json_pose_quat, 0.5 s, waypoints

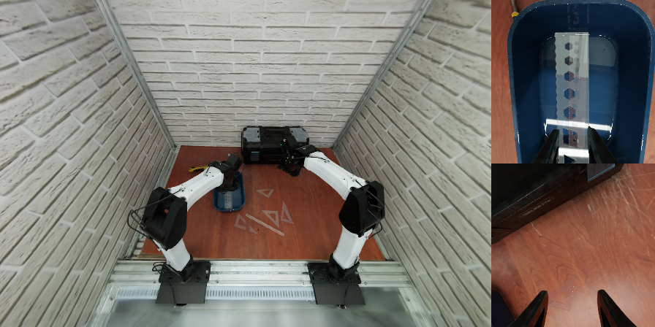R 435 -151 156, 42 -3 -91, -42 -89 -16, 47. L 351 156 105, 29 7 -95, 11 -99 -4, 30. Camera -48 65 799, 63 0 -78, 0 -100 1
{"right": {"position": [0.435, -0.151, 0.156], "rotation": [0.033, -0.950, 0.228, -0.213], "gripper": 0.047}, "left": {"position": [0.351, 0.156, 0.105], "rotation": [0.028, -0.987, -0.051, -0.150], "gripper": 0.030}}

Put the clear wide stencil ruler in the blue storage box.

{"right": {"rotation": [0.033, -0.950, 0.227, -0.213]}, "left": {"position": [0.364, 0.153, 0.095], "rotation": [0.012, -0.984, -0.050, -0.172], "gripper": 0.024}}
